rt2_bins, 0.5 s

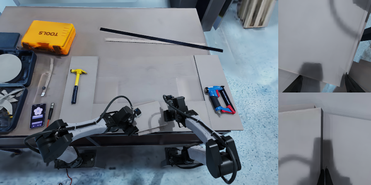R 246 -209 46, 36 32 -87, 25 -94 -24, 0. L 175 -11 52, 11 -52 -85, -79 -56 24, 68. Camera -88 -24 985, 46 -3 -89, -3 -100 1

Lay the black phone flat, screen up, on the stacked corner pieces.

0 134 105 159 124 126 123 255 127 150 156 132 128 133 70
